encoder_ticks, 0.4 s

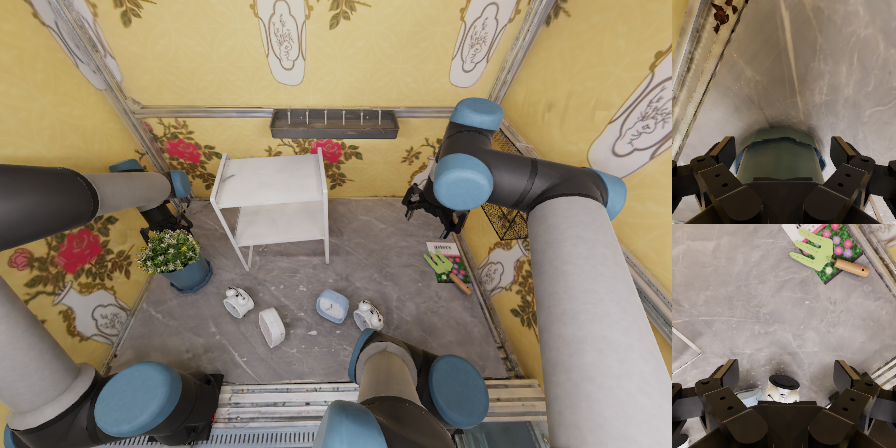R joints -204 -117 116 -90 -89 18, 332 -298 318, 1 1 -100, -66 -75 -1, 85. L joints -170 -67 104 -106 -99 -22, 463 482 73, -31 -22 -92, 56 -83 1, 85. Camera -65 -63 799, 65 -2 -76, -2 -100 1
-267,721,3369,1028,1032,2251,85,115,1284,3231,838,917,1795,85

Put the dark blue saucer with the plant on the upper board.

-248,725,3372,1020,1029,2231,85,132,1311,3245,837,899,1776,85
